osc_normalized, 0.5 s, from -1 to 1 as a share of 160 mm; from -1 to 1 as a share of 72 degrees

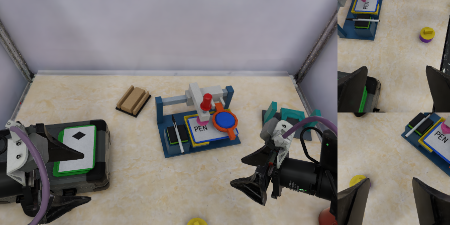R 221 -169 226, 48 77 -41, 83 -55 -6, 61. L 189 166 281, 32 -89 -32, -95 -32 -3, 87. Camera 8 5 719, 61 -2 -79, -1 -100 2

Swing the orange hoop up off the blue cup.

[0.526, -0.164, -0.476, -0.009, -0.003, -0.449, 0.07, 0.000, 0.000, 0.000, 0.000, 0.000, 0.000, -1.00]
